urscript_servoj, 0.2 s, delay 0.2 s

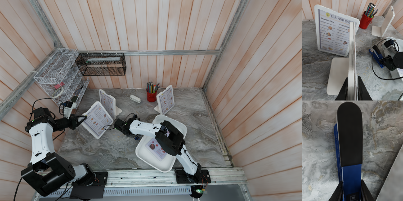R joints 60 125 96 -56 25 61, 274 36 45, 40 -14 -91, -6 -99 12, 28. L joints 36 73 65 -63 58 47, 282 336 244, 64 -57 -51, -49 -82 29, 15. Camera -119 -61 883, 63 0 -77, -2 -100 -1
servoj([1.0545, 2.1747, 1.6673, -0.9756, 0.4380, 1.0697]) # right
rq_move(181) # right
servoj([0.6352, 1.2674, 1.1289, -1.0933, 1.0050, 0.8198]) # left
rq_move(215) # left

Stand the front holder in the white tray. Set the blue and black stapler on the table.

servoj([1.0559, 2.1979, 1.6690, -0.9516, 0.4610, 1.0665]) # right
rq_move(255) # right
rq_move(255) # left
